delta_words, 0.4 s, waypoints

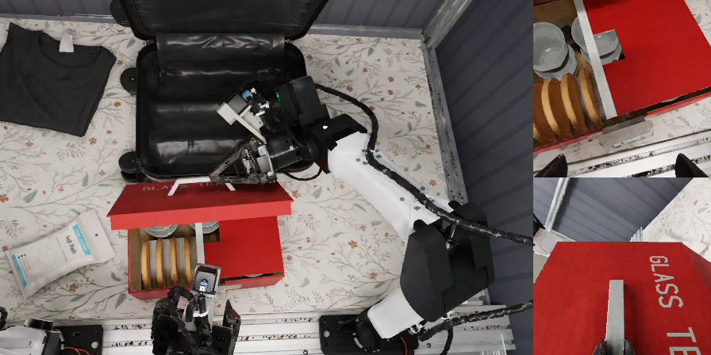R -3 655 252, -91 17 -38, -7 84 54, 12. L -17 694 53, 12 73 67, 98 0 -18, 75. Camera 886, 11 93 36, 99 -12 0

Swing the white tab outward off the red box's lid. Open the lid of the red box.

R right 1 up 3 away 3 tipnear 6 tipright 2 close 12 L up 2 away 2 tipaway 1 open 1
